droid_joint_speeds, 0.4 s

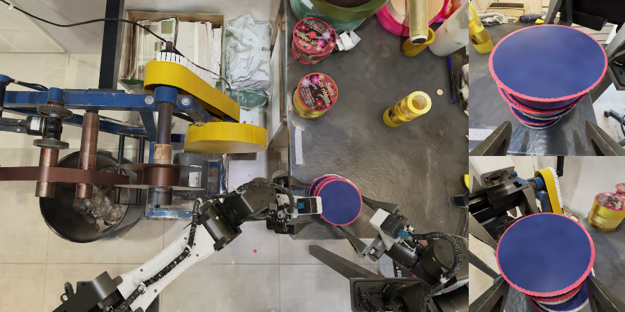R joints 15 30 19 -15 -32 -13, 208 -203 126, 60 70 -38, 75 -66 -2, 77. L joints -54 107 64 13 29 17, 232 -110 93, 4 -90 -44, -100 -4 -1, 75. Camera 233 53 843, 14 0 -99, -1 -100 0

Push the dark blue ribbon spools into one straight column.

[0.00, -0.01, 0.00, 0.00, 0.00, 0.01, 0.18, 0.00, 0.00, 0.01, -0.01, -0.01, 0.00, 0.21]
